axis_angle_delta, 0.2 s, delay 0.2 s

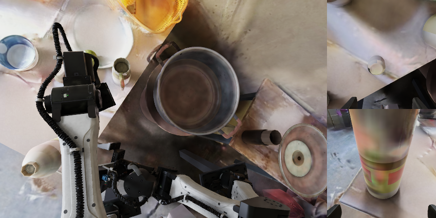R 210 247 107, 38 85 -35, 91 -41 1, 93. L 385 200 112, 7 -6 -100, 23 -97 8, 59. Camera 331 145 714, -1 -24 -97, -18 -96 24

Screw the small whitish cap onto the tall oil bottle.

right position: 0.4 0.4 4.9; rotation: 0.93 -0.36 0.00 8.8; gripper: 9.4
left position: -0.9 0.9 -1.7; rotation: 0.62 0.76 -0.21 5.5; gripper: 6.0
